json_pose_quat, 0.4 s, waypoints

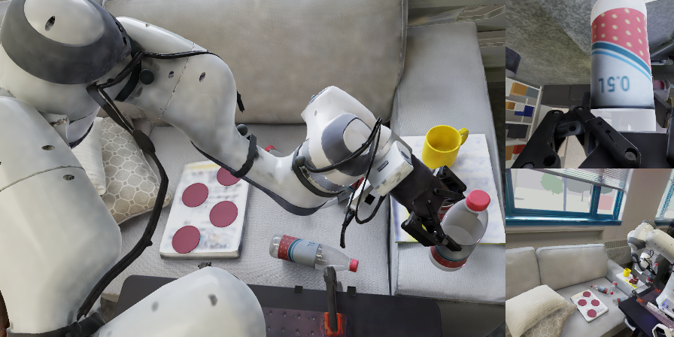R 304 -347 338, -41 -69 -60, 89 -44 -11, 66. Camera 0 -212 1069, 48 30 -82, 15 -95 -26
{"arm": {"position": [0.304, -0.347, 0.338], "rotation": [0.194, 0.746, 0.492, -0.406], "gripper": 0.066}}

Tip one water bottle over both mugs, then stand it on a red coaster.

{"arm": {"position": [0.317, -0.355, 0.288], "rotation": [0.039, 0.524, 0.689, -0.500], "gripper": 0.026}}
